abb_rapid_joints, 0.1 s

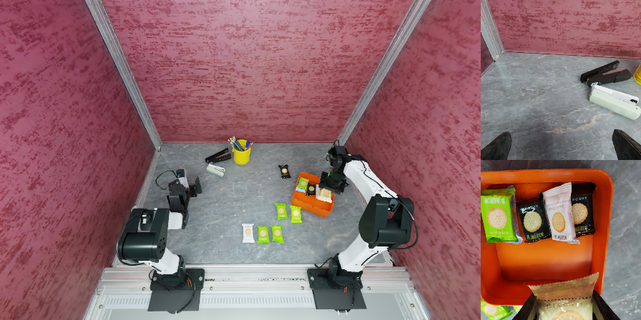R joints -3 97 79 -64 3 22, 337 -333 124, 13 -7 -99, -42 -91 0, 42. L joints 0 89 21 52 -2 -4, 397 315 115, 96 5 -28, 7 -100 5, 92. Camera -131 74 893, 64 -1 -77, -1 -100 1
T_ROB_R: MoveAbsJ [-3.3,97.3,78.6,-63.6,3.0,21.8], vmax, fine, tool0;
T_ROB_R: g_MoveTo 42.4;
T_ROB_L: MoveAbsJ [0.3,89.1,21.1,52.0,-2.4,-3.9], vmax, fine, tool0;
T_ROB_L: g_MoveTo 91.8;

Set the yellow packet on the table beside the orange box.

T_ROB_R: MoveAbsJ [-3.7,96.9,80.7,-66.0,2.9,21.4], vmax, fine, tool0;
T_ROB_R: g_MoveTo 39.8;
T_ROB_L: g_MoveTo 92.0;
